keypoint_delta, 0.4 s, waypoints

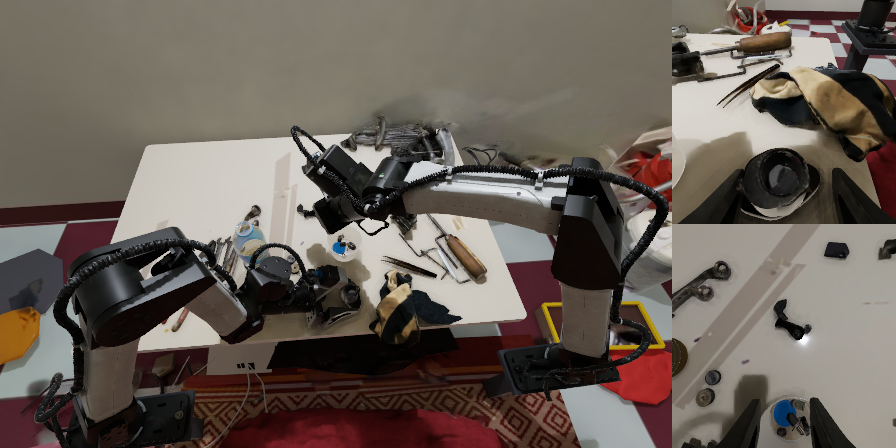R -15 572 413, -34 82 47, 80 -1 60, 34. L 26 665 262, 93 31 18, 19 -1 -98, 63. Camera 691, 0 83 56, 100 0 0

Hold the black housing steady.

R500501501496500495503501501 L501502502501497517496497505
